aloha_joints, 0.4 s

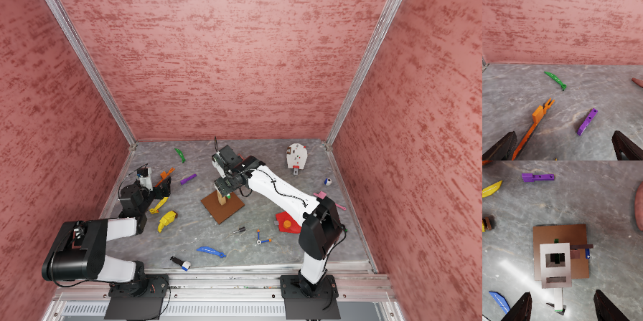R joints 44 102 94 -54 1 6, 317 -2 203, 36 30 -88, 62 -78 -2, 54. L joints 5 83 20 50 11 -3, 385 298 142, 96 -13 -24, -11 -99 9, 90. Camera -124 -60 889, 64 0 -77, 0 -100 0
[0.091, 1.451, 0.342, 0.864, 0.199, -0.053, 1.00, 0.761, 1.772, 1.644, -0.948, 0.016, 0.109, 0.61]

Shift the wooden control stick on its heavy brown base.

[0.091, 1.451, 0.342, 0.864, 0.199, -0.053, 1.00, 0.777, 1.791, 1.648, -0.910, 0.025, 0.108, 0.61]
